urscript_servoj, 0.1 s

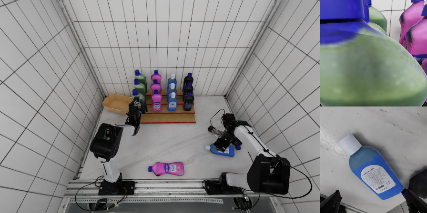R joints -5 77 55 -64 4 -48, 225 -336 103, 6 -7 -100, 69 -72 9, 92. L joints -16 106 51 52 -14 0, 511 204 192, 100 0 -6, 0 -100 -2, 79. Camera -120 54 889, 64 0 -76, 0 -100 -1
servoj([-0.0825, 1.3474, 0.9546, -1.1128, 0.0731, -0.8431]) # right
rq_move(1) # right
servoj([-0.2802, 1.8558, 0.8859, 0.9024, -0.2473, 0.0012]) # left
rq_move(36) # left

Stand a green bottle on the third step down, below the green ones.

servoj([-0.1139, 1.3884, 0.9379, -1.0824, 0.0108, -1.1514]) # right
servoj([-0.2831, 1.8524, 0.8840, 0.9660, -0.2500, 0.0001]) # left
rq_move(79) # left
